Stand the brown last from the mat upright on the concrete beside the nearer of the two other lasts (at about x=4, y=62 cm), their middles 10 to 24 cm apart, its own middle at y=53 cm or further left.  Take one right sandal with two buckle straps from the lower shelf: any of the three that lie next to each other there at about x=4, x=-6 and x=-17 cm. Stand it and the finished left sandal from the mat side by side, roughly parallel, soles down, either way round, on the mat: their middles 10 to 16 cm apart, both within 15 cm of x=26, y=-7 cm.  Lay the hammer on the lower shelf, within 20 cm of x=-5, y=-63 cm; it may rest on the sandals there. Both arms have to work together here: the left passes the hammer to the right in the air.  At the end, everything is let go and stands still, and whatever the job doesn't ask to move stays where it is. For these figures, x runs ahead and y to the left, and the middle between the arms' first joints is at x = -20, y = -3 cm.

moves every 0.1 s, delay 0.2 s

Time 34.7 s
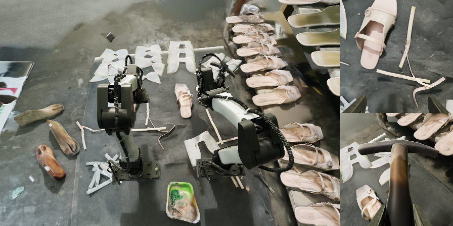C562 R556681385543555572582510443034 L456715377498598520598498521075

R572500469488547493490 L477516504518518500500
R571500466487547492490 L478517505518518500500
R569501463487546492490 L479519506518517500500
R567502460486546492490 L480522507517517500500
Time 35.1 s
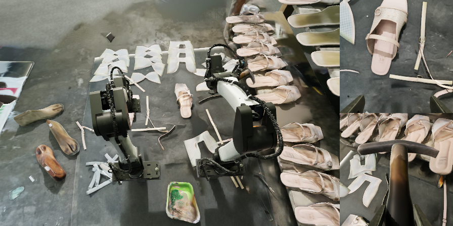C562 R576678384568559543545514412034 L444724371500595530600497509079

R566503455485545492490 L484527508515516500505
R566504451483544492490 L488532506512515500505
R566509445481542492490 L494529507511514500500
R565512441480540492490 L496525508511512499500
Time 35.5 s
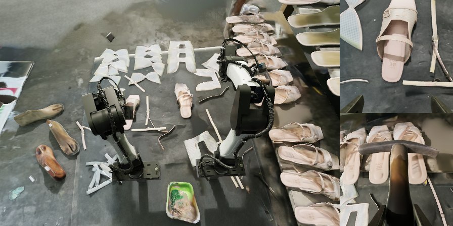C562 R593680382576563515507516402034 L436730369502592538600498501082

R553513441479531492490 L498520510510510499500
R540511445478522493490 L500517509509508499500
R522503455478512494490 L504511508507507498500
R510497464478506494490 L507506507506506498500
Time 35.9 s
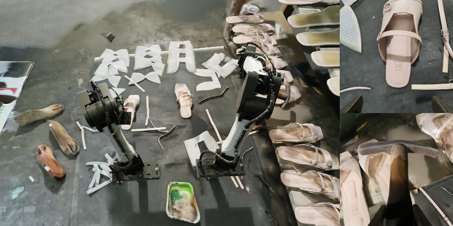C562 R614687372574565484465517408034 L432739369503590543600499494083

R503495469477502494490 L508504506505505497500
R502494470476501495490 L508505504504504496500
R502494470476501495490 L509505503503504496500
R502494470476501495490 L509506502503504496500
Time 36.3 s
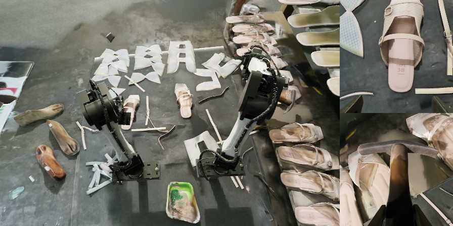C562 R615687370573565482461518410034 L431739370503589546600501492083

R502494470477500495490 L508505501502503496500
R501491472479500496490 L506503501501502497500
R500489474481499497490 L503500502
R499491477483500498490
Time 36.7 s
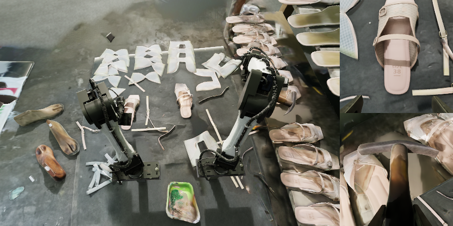C562 R616688369575562476460513409034 L433741370507588547599498489083

R497494480486500500490
R496497483488500501490
R496499486491500502490
R496500489493500502490
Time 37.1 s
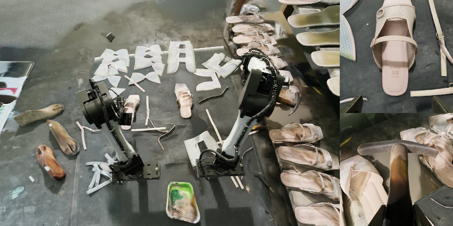C562 R617686366577557472461508408034 L434740370508588547599497489083

R497501492495500502490
R497501495497500502490
R498501497
R499501499
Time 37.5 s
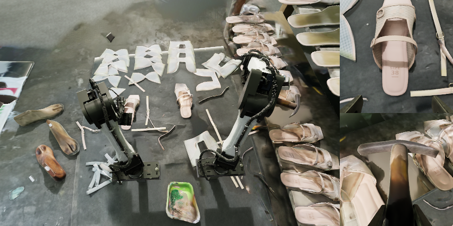C562 R616685363576557468461501408034 L434740370508588547599497489083

hold
hold
hold
hold
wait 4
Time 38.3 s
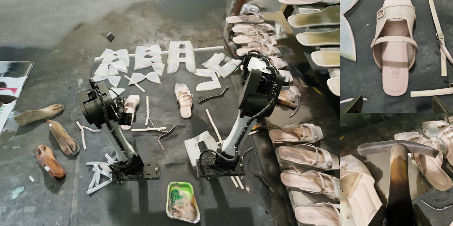C562 R616685363576556468461500408034 L434740370508588548599497488083

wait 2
R502513501 L499512500
R505525502 L499522501
R504538502 L498536504
R503548501 L496541510503500502500
R502549500 L492538515506500504500
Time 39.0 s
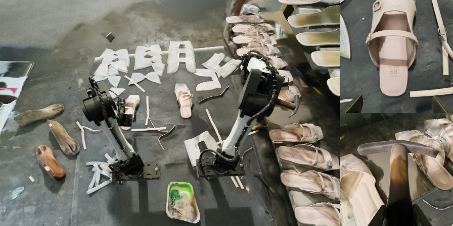C562 R616688363576557468461501408034 L434746369510589544599494489084

R503547501 L491532516507499505500
R503538502 L490522516508499505500
R503532502 L491516515507499505500
R503521501 L492507513506499504500
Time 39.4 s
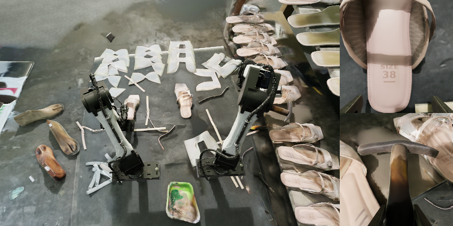C562 R616702363575557467461499408034 L435761368511590542599493489083

R503513500 L494501510505499504500
R502508498 L497500504503499502500
R502507497
R502507496
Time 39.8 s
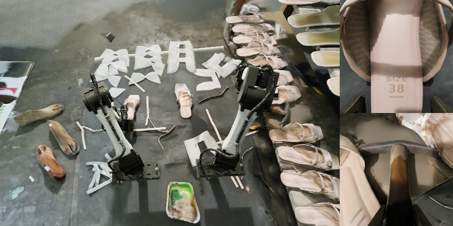C562 R616707364576557468461501408034 L433764372509588546599496488083

R502507496
R502505497
R501503498
R501503498 L501501498
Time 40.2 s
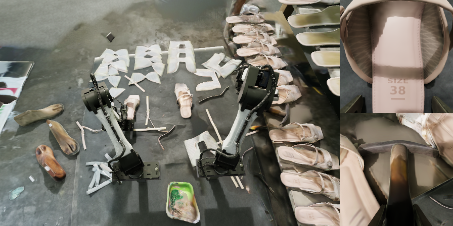C562 R617708364576557469461501408034 L433764372508588547599497488083

R500503498 L502501497
R500503498 L502501497
R499503498 L502500498
R499502499
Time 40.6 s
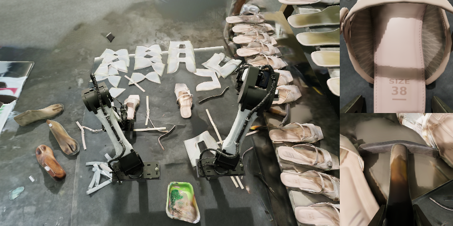C562 R617708364576556469461501408034 L432764372507587548599498489083

R499502499
R499502499
R499502499
R499502499
R499502499
R499502499
R499502499
R499502499500500501517 L500500501500500500460
R499502499500500501517 L500500501500500500460
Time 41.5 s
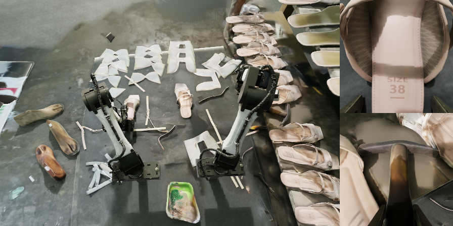C562 R617708364577556469461501408034 L433764372507588548599497489083

R499502499500500501515 L500500501500500500460
R498501500 L499500501500500500460
R497501501 L500500500500500500460
R497501502 L500500500500500500460
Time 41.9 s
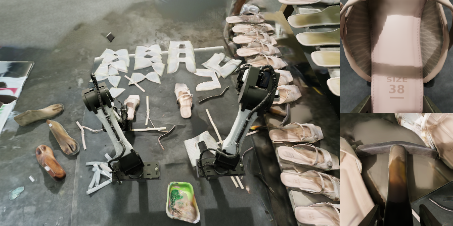C562 R618708363576556468461501408049 L433764372507588548599497489061

R489490505 L499491501
R481480509 L500483501
R466465511501495502500 L502469501
R455451515503491503500 L505457503
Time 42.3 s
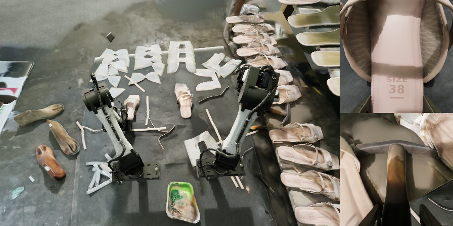C562 R617708363576556467461499408049 L433764372507588547599497489061

R446445510504484506500 L510452509
R444441506506479509500 L515456510
R453450500506480509500 L517468505
R462465494501482508500 L516477501
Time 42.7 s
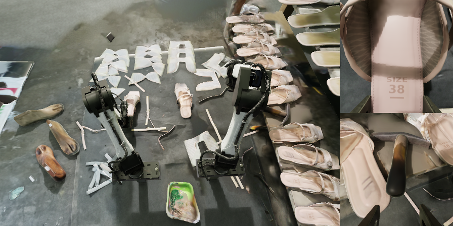C562 R602699368577560478474499404049 L435753373507587548599499488061

R478483494498489506500 L509486499498498499490
R489492495497494504500 L503490499
R496493496498497502500 L499491500
R497492496 L498491501
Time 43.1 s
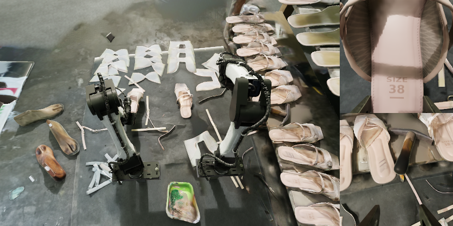C562 R592689369575565494490502401049 L440748374508588547599497488061

R498492496 L497490503
R498492497 L497490504
R498492497 L497491505
R499492499 L498494503
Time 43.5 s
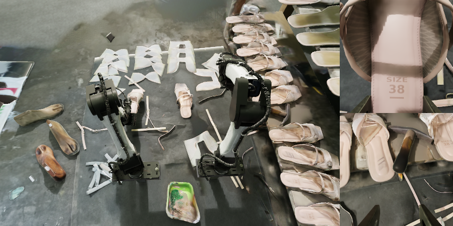C562 R591689368575566493491499400049 L440747373508588546599497489061

R499495500
hold
hold
hold
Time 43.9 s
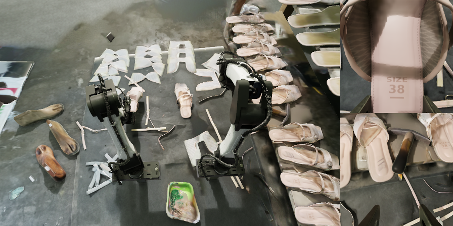C562 R591687367575566494492500400049 L440745374507588547599498489061

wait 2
L513500505500499500490
L526500509500497500490
L547500515501495500490
L560499521502493500490
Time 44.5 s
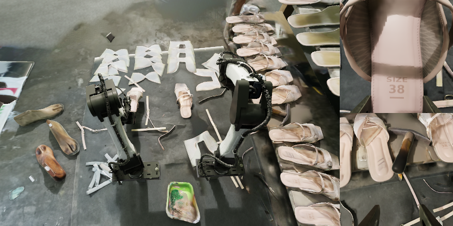C562 R591687367575566494492500400049 L442746374507588546599497490061

L564497527503489501490
L563496531504486501490
L561497535505483502490
L560499535504482501490
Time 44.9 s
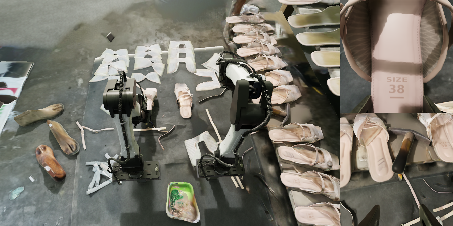C562 R591687367575566494492500400049 L464746377509590543599496488061

L555518526501482502490
L548536516497482502490
L523553505496485503490
L503559499496488504490
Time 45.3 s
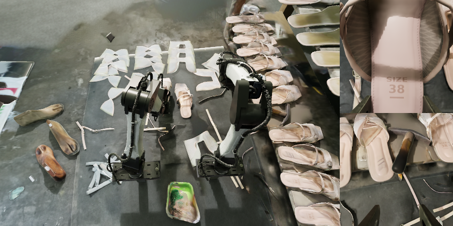C562 R591687367575566494492500400049 L489744388506586550600495496061

L491550498498491504490
L490538505502493503490
L495519512506495502490
L496510514506496502490
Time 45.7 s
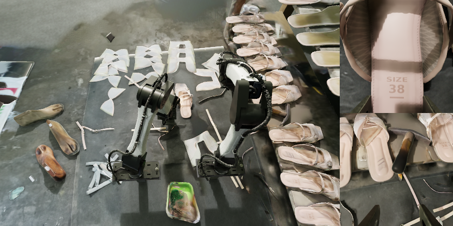C562 R591687367575566494492500400049 L494760385500590543600498504061

L495507510505497502490
L495507509504498502490
L495508508504498502490
L495508507503498503490
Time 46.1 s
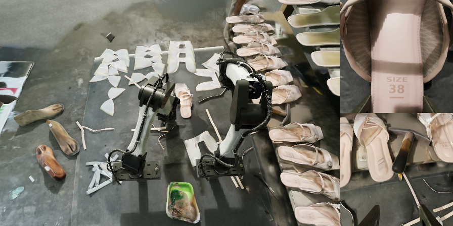C562 R591687367575566494492500400049 L494761387500589545600497506061

L495507505502498502490
L496504504
L498501503
L498501502
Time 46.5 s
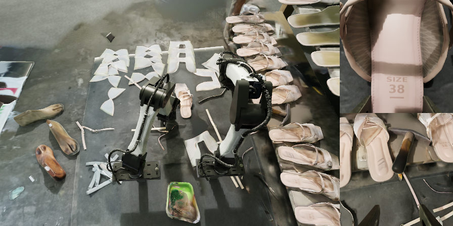C562 R591687367575566494492500400049 L493763388498588547600498507061

hold
hold
hold
hold
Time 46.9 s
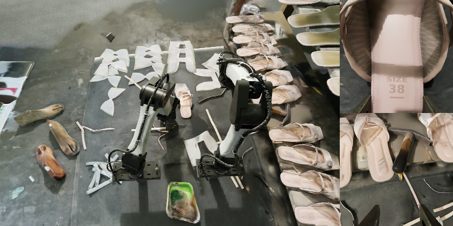C562 R591687368575566494492500400049 L493763389498588548600499508061

hold
L500500499500500500524
L500500499500500500524
L500500499500500500521
L500501497
L500501497
